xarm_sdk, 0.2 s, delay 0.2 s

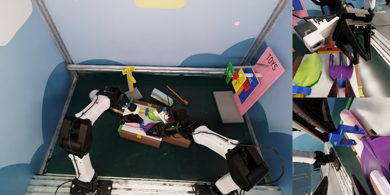R 234 24 152, -8 91 -40, 27 -37 -89, 35. L 293 77 170, -23 -89 -39, -97 26 -2, 13. Camera -100 17 963, 56 4 -83, 4 -100 -1
right.set_servo_cartesian([234.5, 24.5, 151.9, -114.5, -12.4, 10.9])
right.set_gripper_position(302)
left.set_servo_cartesian([292.7, 77.0, 169.9, -177.6, -67.3, -107.3])
left.set_gripper_position(111)

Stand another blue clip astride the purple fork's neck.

right.set_servo_cartesian([234.5, 24.5, 152.0, -114.4, -12.4, 11.0])
right.set_gripper_position(309)
left.set_servo_cartesian([295.0, 78.0, 155.2, -178.9, -67.4, -106.1])
left.set_gripper_position(0)
